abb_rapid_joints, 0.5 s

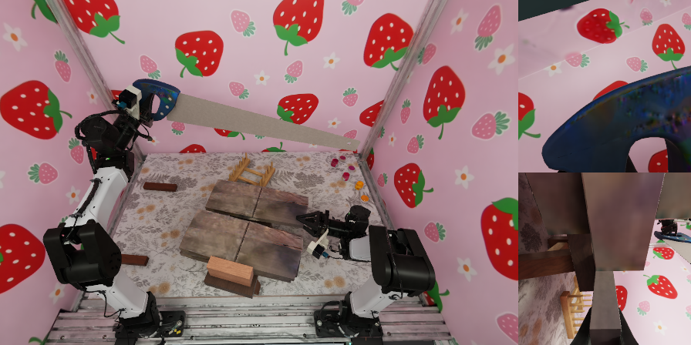R joints -6 94 21 61 -81 -98, 282 -170 158, 27 96 -1, 6 -1 100, 19. L joints 8 98 90 37 32 18, 500 293 520, 81 -41 42, -17 -85 -50, 27. Camera -122 -29 871, 66 0 -75, 0 -100 0
T_ROB_R: MoveAbsJ [-6.1,94.4,21.1,61.2,-81.2,-98.5], vmax, fine, tool0;
T_ROB_R: g_MoveTo 19.2;
T_ROB_L: MoveAbsJ [7.8,97.8,90.2,36.9,31.8,17.6], vmax, fine, tool0;
T_ROB_L: g_MoveTo 27.2;

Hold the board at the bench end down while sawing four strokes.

T_ROB_R: MoveAbsJ [-6.4,93.5,21.5,64.5,-81.8,-99.4], vmax, fine, tool0;
T_ROB_R: g_MoveTo 0.0;
T_ROB_L: g_MoveTo 0.0;
